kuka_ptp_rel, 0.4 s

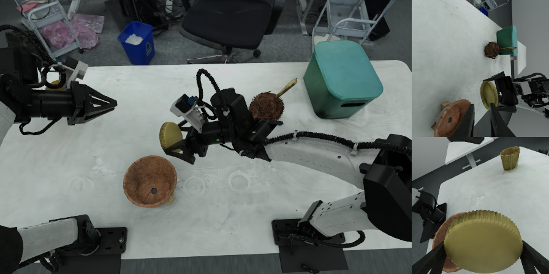R joints 46 87 50 6 -34 3, 229 58 176, 11 91 -41, 91 -25 -32, 91. L joints 7 76 72 -63 54 -11, 287 208 255, 33 -78 -54, -7 -59 81, 19. Camera -59 -8 728, 46 -3 -89, -4 -100 1

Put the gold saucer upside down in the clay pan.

R: PTP_REL {A1 8.89, A2 4.06, A3 13.87, A4 -21.10, A5 13.50, A6 9.00}
R: GRIP(83.8)
L: PTP_REL {A1 2.16, A2 0.81, A3 10.12, A4 -9.27, A5 -14.01, A6 7.05}
L: GRIP(20.4)
